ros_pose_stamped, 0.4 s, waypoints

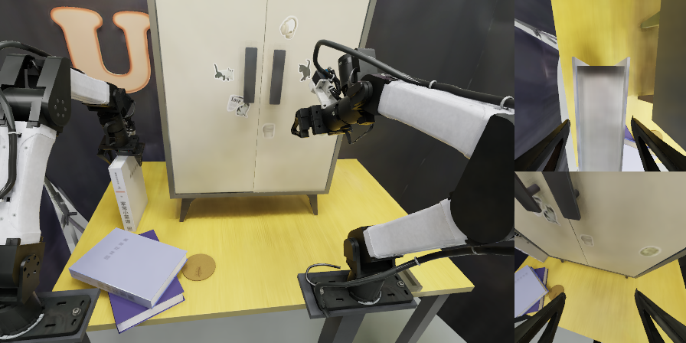R 302 -259 426, 78 21 -59, 26 -97 -1, 91. L 503 263 218, 27 -1 -96, -5 -100 0, 80. Camera -321 -18 683, 84 -15 -52, -14 -99 7
right_pose: {position: {x: 0.3016, y: -0.2592, z: 0.4256}, orientation: {x: -0.884, y: -0.115, z: -0.448, w: 0.061}}
right_gripper: {position: 0.0915}
left_pose: {position: {x: 0.5032, y: 0.2631, z: 0.2180}, orientation: {x: 0.991, y: -0.025, z: 0.135, w: 0.003}}
left_gripper: {position: 0.0802}

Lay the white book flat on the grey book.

right_pose: {position: {x: 0.3015, y: -0.2591, z: 0.4256}, orientation: {x: -0.885, y: -0.115, z: -0.448, w: 0.061}}
right_gripper: {position: 0.0918}
left_pose: {position: {x: 0.4949, y: 0.2643, z: 0.2100}, orientation: {x: 0.992, y: -0.029, z: 0.121, w: 0.006}}
left_gripper: {position: 0.0800}
